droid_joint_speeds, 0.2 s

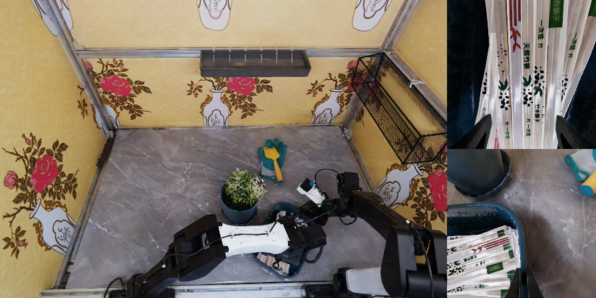R joints -7 79 38 -34 -40 -51, 262 -233 66, 30 60 -74, 78 -60 -17, 6. L joints -77 127 101 -56 -11 -55, 132 -134 32, 21 -7 -98, -36 -93 -1, 73. Camera -137 62 882, 65 -2 -76, -3 -100 0

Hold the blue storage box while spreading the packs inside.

[-0.01, 0.01, 0.00, 0.00, 0.00, 0.00, 1.00, -0.01, 0.01, -0.07, 0.08, -0.01, -0.01, 0.22]
